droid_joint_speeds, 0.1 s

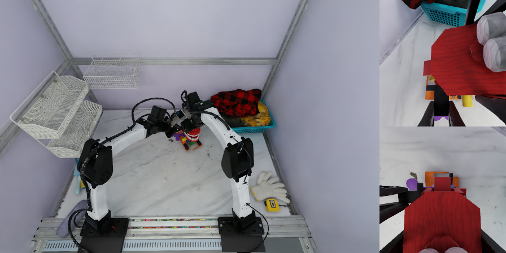R joints 26 120 118 -64 -1 -5, 445 -88 180, 33 18 -92, 52 -85 2, 80. L joints -29 116 92 -21 18 26, 453 -15 160, 43 -61 -67, -86 -50 -10, 17. Camera -105 -70 883, 62 -1 -79, -1 -100 1

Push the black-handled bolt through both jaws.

[0.00, 0.00, 0.01, -0.01, 0.00, 0.00, 0.58, 0.00, 0.00, 0.00, 0.00, 0.00, -0.01, 1.00]
